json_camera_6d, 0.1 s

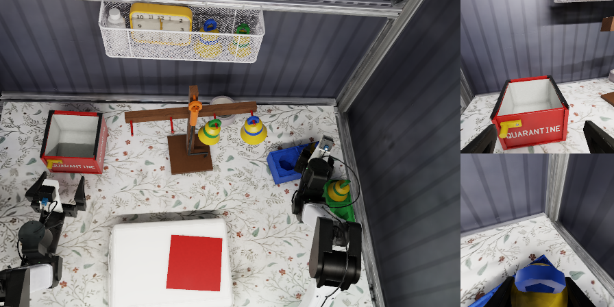R 268 -9 1269, 29 -65 70, 93 36 -5, 52. L -435 68 1075, 8 -90 44, 98 15 14, 92. Camera 1205, 12 -42 -90
{"right": {"position": [0.268, -0.009, 1.269], "rotation": [0.224, -0.669, -0.708, 0.930, 0.364, -0.050], "gripper": 0.052}, "left": {"position": [-0.435, 0.068, 1.075], "rotation": [0.190, -0.416, -0.890, 0.979, 0.151, 0.138], "gripper": 0.092}}

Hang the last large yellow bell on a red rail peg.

{"right": {"position": [0.270, -0.010, 1.263], "rotation": [0.223, -0.675, -0.703, 0.930, 0.363, -0.053], "gripper": 0.011}, "left": {"position": [-0.435, 0.068, 1.075], "rotation": [0.190, -0.415, -0.890, 0.979, 0.152, 0.138], "gripper": 0.092}}
